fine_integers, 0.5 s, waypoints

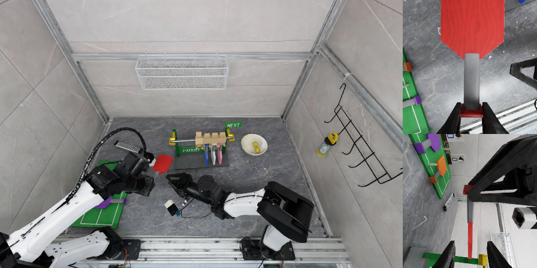R 219 84 182, 43 90 -11, 3 10 99, 39. L 197 164 185, 37 -22 -90, -33 -94 10, 25. Camera -128 -44 890, 64 0 -77, 0 -100 0
21870,8366,18160,4573,20836,18622,3933,19657,16423,18522,28743,-4499,6058,2515

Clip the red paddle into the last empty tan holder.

22326,9280,18099,4695,20880,18522,4044,19725,16259,18608,28673,-4538,6141,0
